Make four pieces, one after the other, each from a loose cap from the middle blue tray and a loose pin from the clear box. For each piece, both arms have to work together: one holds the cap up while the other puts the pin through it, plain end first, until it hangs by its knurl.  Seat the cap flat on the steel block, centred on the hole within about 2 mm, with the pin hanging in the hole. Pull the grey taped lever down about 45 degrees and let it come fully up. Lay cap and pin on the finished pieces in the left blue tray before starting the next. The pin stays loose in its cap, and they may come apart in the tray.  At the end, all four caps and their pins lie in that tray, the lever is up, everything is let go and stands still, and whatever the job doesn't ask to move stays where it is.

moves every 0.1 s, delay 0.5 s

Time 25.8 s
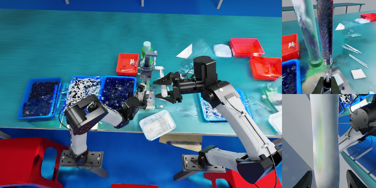C559 R514641340404527508520584449055 L507708382544524587589503454013

R500500500500499500463 L501503499
R500500500500499500482 L501503499
L502503499
L501503499
L501502499
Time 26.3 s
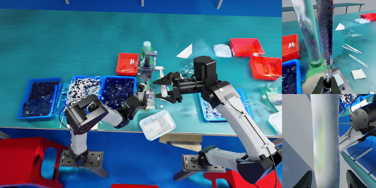C559 R514641340404527508520584449036 L507708382544523587589503454013

L501502499499500500539
R500502499500500500500 L501502499499500500539
R499513495507500499500 L501502498499500500524
R499525491514500499500 L501502498
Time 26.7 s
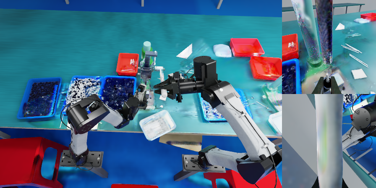C559 R514641340404527508520584450019 L508708382544523587589503454013

R500547487525500498500 L501501499
R500562486533501497500 L501502499
R500573491539501495500
R501578497541502494500
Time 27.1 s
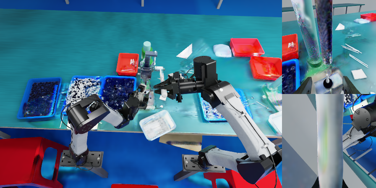C559 R514641340404526508519586452018 L508708382544523587589503454050

R502574504538502494500
R502570509535502494500
R503553509525502494500
R503540507516503494500
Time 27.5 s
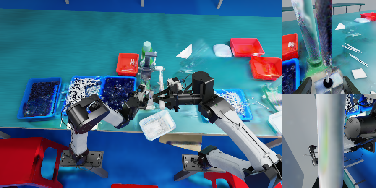C559 R513657335404523516520597483018 L508709382544523587589503454050

R502525504508502495500
R502518503503502496500
R501514502501502497500
R501513502501502497500
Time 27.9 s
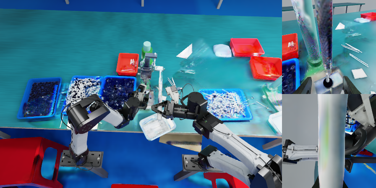C559 R513676337405517525523595522018 L508709382544524587589503454050

R501513502500502497500
R501512501500502497500
R501510501
R501508501
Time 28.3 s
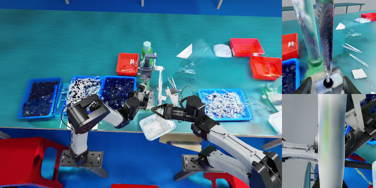C559 R513679337405517526525593528018 L508709382544523587589502455050

R501506500
R501506500
R501505499
R501504499
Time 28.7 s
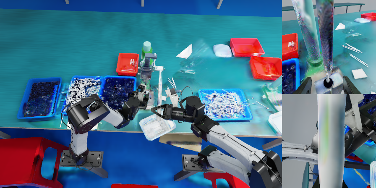C559 R514681338406519528527592529018 L508709382544523587589502455050

R501504499
R501504499
R501504499
R501504499
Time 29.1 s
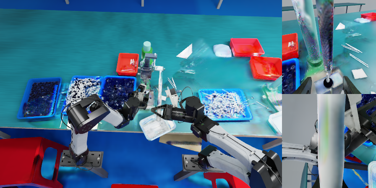C559 R514681338406519528527591530018 L508709382544524587589502455050

R501504499
R501504499
R501504499
R501504499
R500495497492500500500
R500487495488500500500
R500463492476500502500 L500500500500500500469
R499443490467500504500 L499500500500500500469
R499426495459501506500 L500500500500501500485
R498418500456502507500 L501502498
R499418510456503507500 L502502497
R499422517457503507500 L501502497
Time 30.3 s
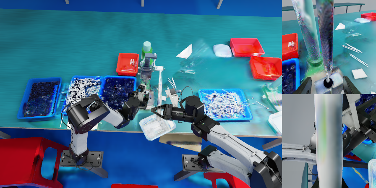C559 R514679337406524526530593522020 L507709382543523587589503455034

R499439519466504506540 L500502498499501501480
R499455518475504504540 L500502498499501501480
R505470509486502504520 L499502498500500501488
R511469503496501505500 L499502499500500501488
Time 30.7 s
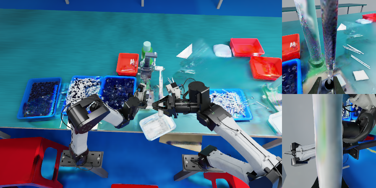C559 R514657333405530513527594480019 L507708383543523588590503456020

R526468500501500505500 L499502499500500501488
R538464499504499505500 L499501499
R544464499509498506500 L500499498
R542466498513496507500 L501497498
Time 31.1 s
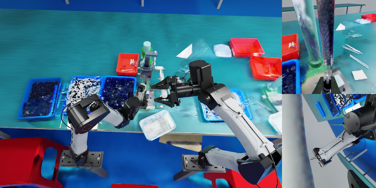C559 R513647339405532507524582448059 L508708383543523587589502455012

R531480499524493504500 L501495498
R520490501537490501500 L501493498
R512505502551484494500 L501493498
R510517503559481488500 L502493499
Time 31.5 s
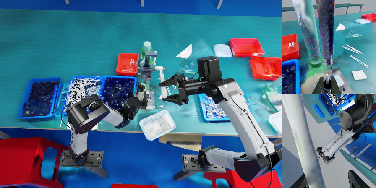C559 R524644339406534506523574437061 L508708383543523587589502455012

R511530504564478481500 L501493497
R513536504566475477500 L501493496
R515534503566471475460 L500491491
R516534504565468473460 L499490487
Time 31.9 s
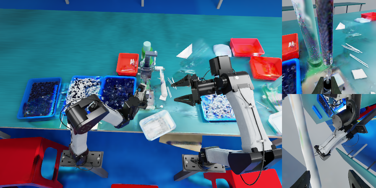C559 R533646338407537506529582450061 L508708382543524587589503455012

R516528506557470475472 L497487481
R515521506549472478490 L495483478501498498490
R511508506536480485500 L483478479502497498490
R507499505526486491500 L473473481503496496490
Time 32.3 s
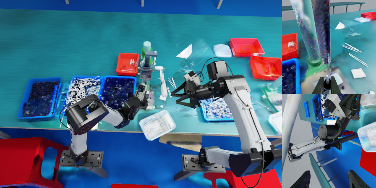C559 R537661339416554509555583505039 L508708381544525586589503454012

R504497505520485494500 L455476488502495496490
R502500505517483495500 L443480494500495497490
R502513506518471491500 L431487506492493499490
R503525506520462487500 L426490514485492500490
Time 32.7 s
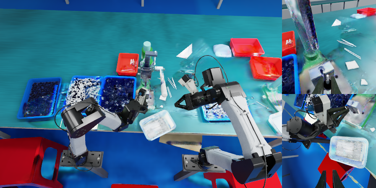C559 R541673339430570513565555553012 L507708373546528584587505451012

R503533508523452484500 L426490520478491500490
R504535508525447483500 L429489523474491499490
R505537509526444483500 L435481530474492497490
R506538510526444483500 L438475534476493497490
